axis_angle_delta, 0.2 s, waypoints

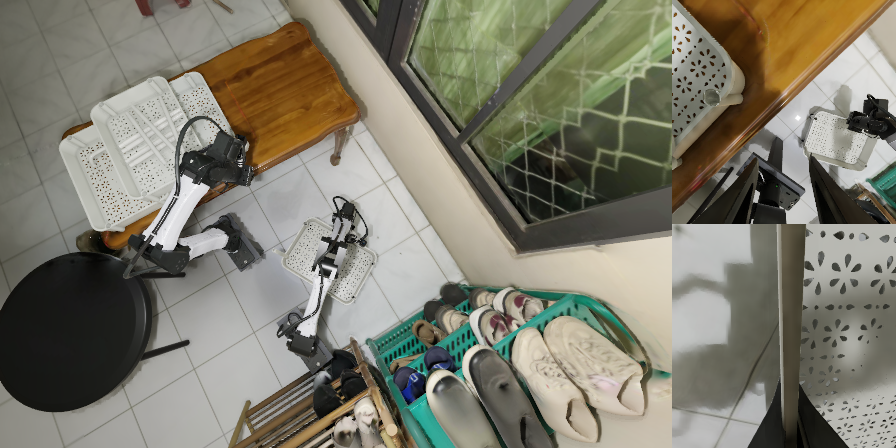R 389 7 63, -3 -18 -98, -93 -36 10, 4. L 202 335 528, 25 19 -95, 62 -78 0, 49. Camera 236 -124 1402, 12 16 -98, 79 -62 0

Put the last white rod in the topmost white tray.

right position: -0.2 -0.9 -0.9; rotation: -0.59 -0.38 -0.71 2.1; gripper: 0.0
left position: 1.2 -3.3 -3.3; rotation: -0.84 0.49 -0.24 10.4; gripper: 5.2
